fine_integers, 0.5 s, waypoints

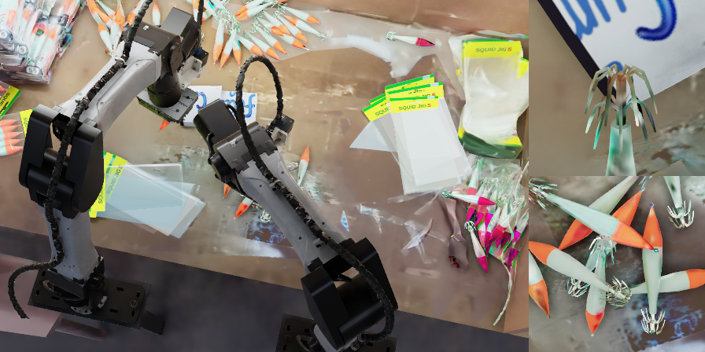R 238 -33 134, 17 -7 -98, -33 -94 1, 45. L 349 158 87, -5 2 -100, -35 -94 0, 14. Camera -75 -114 1168, 30 6 -95, 21 -98 0
23810,-3323,13362,30485,-5170,2751,4537,34894,15775,8682,-30766,5628,777,1424

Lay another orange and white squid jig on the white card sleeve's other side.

24106,-1497,13592,29855,-7052,3442,4535,36282,20188,7132,-31249,-2520,143,838
